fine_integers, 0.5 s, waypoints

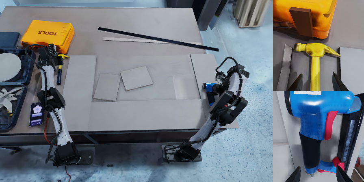R 346 -571 90, 3 -4 -100, -1 -100 4, 55. L 671 518 65, 74 8 -67, 10 -100 -1, 47. Camera -88 -24 985, 46 -3 -89, -3 -100 1
34560,-57126,9011,30997,-154,541,5507,67097,51782,6514,-28268,-1305,-12551,4723

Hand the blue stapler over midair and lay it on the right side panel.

33670,-55726,5516,32176,-1496,-1535,7464,66949,51714,6195,-28366,-1357,-12464,4610
